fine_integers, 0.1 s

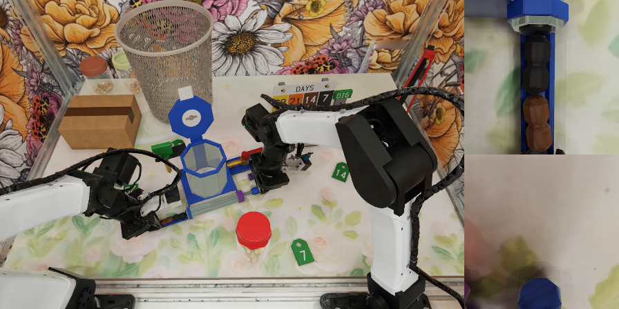R 295 -81 20, -5 15 -99, -94 -34 0, 18. L 195 188 23, 11 -35 -93, -94 -33 1, 20. Camera -123 -23 721, 60 3 -80, 0 -100 -3
29516,-8059,1990,-24867,17541,1922,1774,19544,18827,2323,23518,-16626,4415,2005

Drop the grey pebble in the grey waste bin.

29493,-8082,1975,-24865,17556,1927,207,19647,18804,2501,23518,-16651,4544,1462
